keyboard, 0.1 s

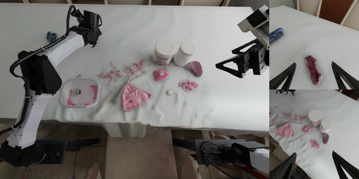R 300 294 225, -38 78 49, 80 1 60, 88. L -301 497 583, -46 50 73, 83 -4 55, 91. Camera 554, -1 93 37, 100 1 0

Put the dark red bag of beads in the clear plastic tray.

L> f3
